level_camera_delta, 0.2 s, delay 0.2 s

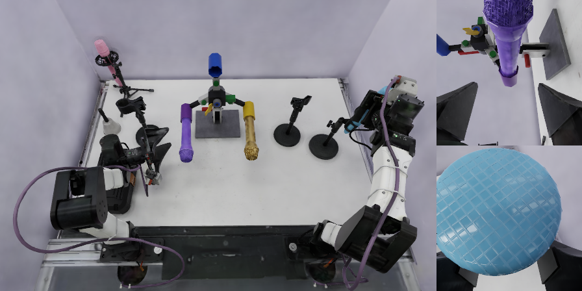R 464 673 517, 24 42 88, 94 12 -31, 65. L -188 779 491, 93 7 35, -5 100 -8, 87. Camera 948, -1 86 51, 100 1 0

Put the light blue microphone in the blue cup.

R498504504500499501500 L500500500500500500501
